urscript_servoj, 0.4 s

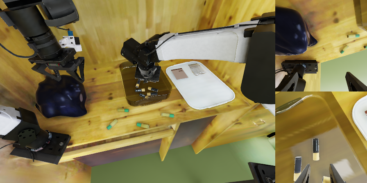R joints 60 144 125 -52 28 59, 349 42 52, 55 2 -84, -6 -100 -7, 35. L joints -37 76 75 -90 0 -37, 159 280 201, -1 0 -100, -1 -100 0, 85. Camera -77 -5 439, 64 17 -75, 17 -98 -7
servoj([1.0430, 2.5083, 2.1765, -0.9026, 0.4802, 1.0358]) # right
rq_move(161) # right
servoj([-0.6468, 1.3209, 1.3154, -1.5714, 0.0047, -0.6469]) # left
rq_move(25) # left

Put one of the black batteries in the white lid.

servoj([1.0749, 2.4787, 2.1099, -0.8090, 0.5748, 1.0729]) # right
rq_move(159) # right
